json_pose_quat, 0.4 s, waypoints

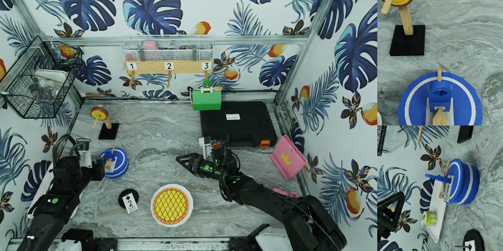R 270 -34 187, 42 88 -23, 18 -33 -93, 47. L 278 289 190, 87 -3 -49, -3 -100 0, 52. Camera -127 -58 898, 63 0 -78, -1 -100 0
{"right": {"position": [0.270, -0.034, 0.187], "rotation": [0.576, -0.783, 0.052, -0.229], "gripper": 0.047}, "left": {"position": [0.278, 0.289, 0.190], "rotation": [0.009, 0.864, -0.011, 0.503], "gripper": 0.052}}

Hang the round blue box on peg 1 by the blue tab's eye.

{"right": {"gripper": 0.048}, "left": {"position": [0.285, 0.286, 0.180], "rotation": [0.011, 0.864, -0.015, 0.504]}}
